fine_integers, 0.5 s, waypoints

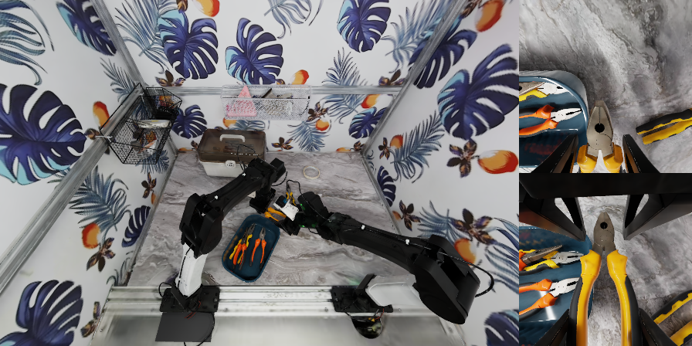R 267 -28 102, 35 64 -68, 86 -51 -4, 58. L 312 48 115, 1 1 -100, 87 -50 0, 41. Camera -53 60 802, 62 0 -78, 0 -100 0
26696,-2776,10153,-22198,-12435,-9433,5750,31201,4794,11467,-27137,-15688,-261,4099

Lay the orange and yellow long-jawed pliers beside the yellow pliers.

26260,-4415,10501,-22096,-12381,-9534,1679,31142,4893,14673,-27013,-15610,-291,4230
